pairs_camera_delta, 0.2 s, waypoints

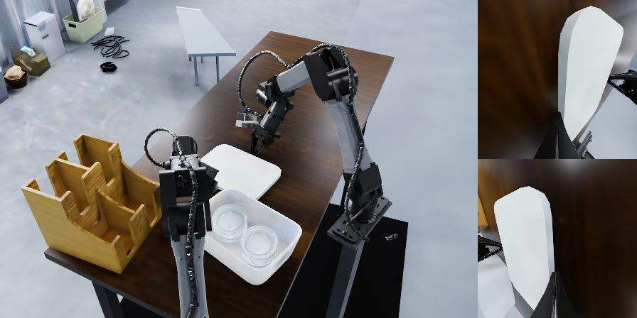R 47 -20 1441, -48 84 27, 49 1 87, 2. L -70 83 1324, 40 24 89, 45 -89 4, 0. Camera 939, 0 -76 -65

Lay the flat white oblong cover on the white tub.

R: position x=-7 y=-23 z=-49 rotation rx=-4.0 ry=-1.5 rz=-0.4 grip=+1 | L: position x=+10 y=-38 z=-31 rotation rx=+1.3 ry=+1.3 rz=+0.5
